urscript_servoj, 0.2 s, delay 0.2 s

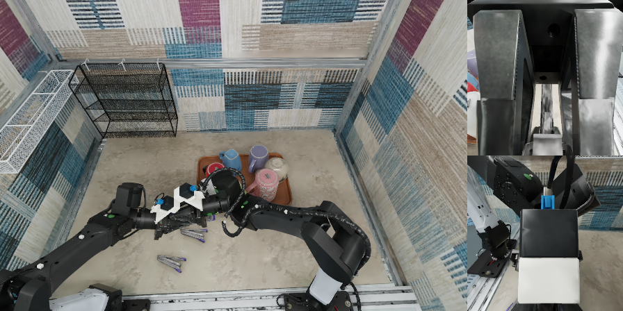R joints 48 95 55 24 -46 -11, 217 113 216, -9 98 -19, 100 9 -2, 17. L joints -17 69 35 -14 59 43, 218 89 158, 8 -92 -38, -99 -10 2, 16. Camera -123 -58 883, 64 -1 -77, -3 -100 -2
servoj([0.8307, 1.6644, 0.9671, 0.4141, -0.8072, -0.2005]) # right
rq_move(208) # right
servoj([-0.2882, 1.2001, 0.6052, -0.2392, 1.0287, 0.7432]) # left
rq_move(211) # left

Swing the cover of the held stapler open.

servoj([0.8288, 1.6617, 0.9722, 0.4069, -0.8157, -0.2043]) # right
rq_move(171) # right
servoj([-0.2878, 1.1986, 0.6040, -0.2462, 1.0229, 0.7475]) # left
rq_move(255) # left
